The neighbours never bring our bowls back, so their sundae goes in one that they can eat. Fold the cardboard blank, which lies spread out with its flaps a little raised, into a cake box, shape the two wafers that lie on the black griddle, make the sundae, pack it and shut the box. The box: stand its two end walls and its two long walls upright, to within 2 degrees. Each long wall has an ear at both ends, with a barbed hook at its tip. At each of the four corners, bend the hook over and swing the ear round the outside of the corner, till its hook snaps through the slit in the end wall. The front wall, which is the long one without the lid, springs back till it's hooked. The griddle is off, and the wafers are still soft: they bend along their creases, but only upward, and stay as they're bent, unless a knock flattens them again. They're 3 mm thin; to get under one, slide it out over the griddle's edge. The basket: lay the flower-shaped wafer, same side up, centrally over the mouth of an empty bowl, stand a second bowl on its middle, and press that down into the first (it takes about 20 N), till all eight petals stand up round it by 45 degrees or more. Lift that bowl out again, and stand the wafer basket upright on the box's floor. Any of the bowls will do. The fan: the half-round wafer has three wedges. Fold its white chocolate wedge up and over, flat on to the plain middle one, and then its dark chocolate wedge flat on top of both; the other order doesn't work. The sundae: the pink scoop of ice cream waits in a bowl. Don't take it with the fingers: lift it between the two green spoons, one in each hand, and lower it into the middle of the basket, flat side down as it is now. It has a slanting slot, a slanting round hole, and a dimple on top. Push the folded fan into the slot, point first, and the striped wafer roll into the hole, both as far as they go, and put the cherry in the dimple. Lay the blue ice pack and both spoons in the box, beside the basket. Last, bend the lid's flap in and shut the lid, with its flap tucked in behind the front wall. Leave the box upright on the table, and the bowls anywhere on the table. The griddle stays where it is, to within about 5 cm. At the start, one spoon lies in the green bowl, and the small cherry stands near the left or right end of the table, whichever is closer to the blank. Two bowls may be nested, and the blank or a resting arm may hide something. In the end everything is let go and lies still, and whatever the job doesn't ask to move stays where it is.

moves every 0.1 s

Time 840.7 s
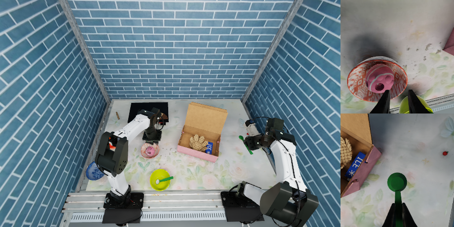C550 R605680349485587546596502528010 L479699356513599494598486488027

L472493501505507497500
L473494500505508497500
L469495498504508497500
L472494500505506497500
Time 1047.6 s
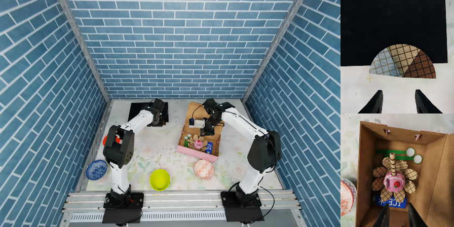C550 R548687364470595502513502599027 L478696394496590543600503503047

L506479501509498497500
L505481502508498497500
L505482504507499497500
L505483506507499498500
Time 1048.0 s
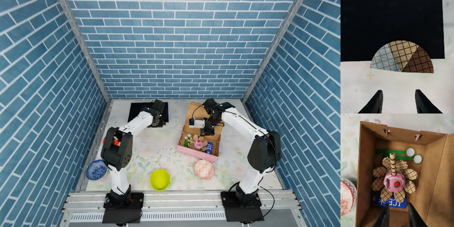C550 R548687364470595502513502599027 L478694392496590544600503504047

L505484510507499497500
L505486513507499497500
L505486514507499497500
L505486513506499497500
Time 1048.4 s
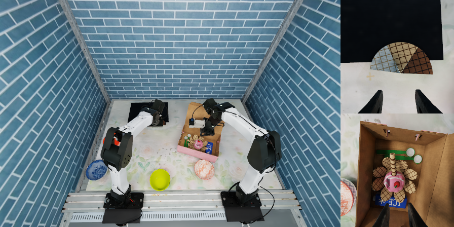C550 R548687364470595502513502599027 L479694392496589545600502504047

L506486512506499498500
L506487511506499498500
L506487511506499498500
L505487511506499498500
L505487511506499498500
L505487511506499498500
L505487511506499498500
L505487511506499498500
L504487510505499498500
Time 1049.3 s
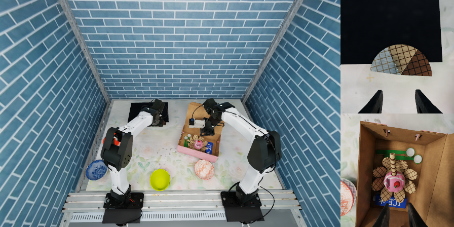C550 R548687364470595502513502599027 L479693393496588547600502504047

L504489508504499498500
L503491506503500498500
L502495503
L502496502
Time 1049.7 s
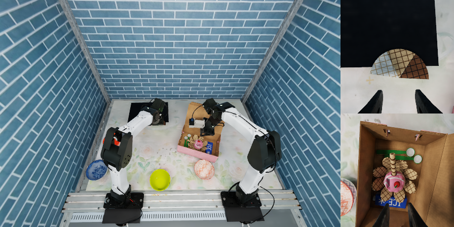C550 R548687364470596502513502599027 L479691395497587549600501505047

L502496502
L502496502
L502496502
L502497502
L501497501
L501497501
L501498501
L501497501
L501498501
L501498501
L501498501
L500498501503497492500
L499498502506493485500
L497499499508491479500
L494498498509490477500
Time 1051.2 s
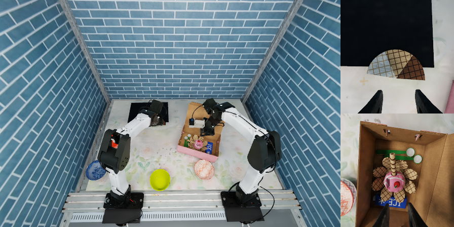C550 R548687364470596502513502599027 L479692394504584554599489510047

L493496499511490475500
L494494499512491475500
L495493499512492474500
L495492500513492474500
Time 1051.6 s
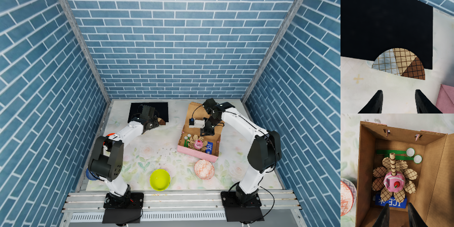C550 R548687364470596502513502599027 L475692392515577562593467519047

L495491501513492474500
L495491500513492475500
L495490500514492475500
L495489499514492475500
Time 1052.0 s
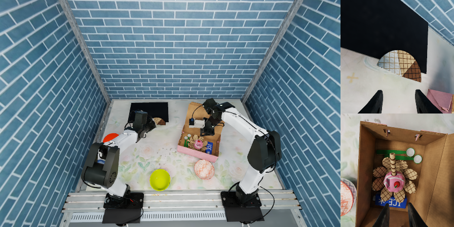C550 R548687364470596502513502599027 L471692390523566572581446524047

L494489499514492475500
L494488500514492474500
L495493501514492475500
L496498502513492475500
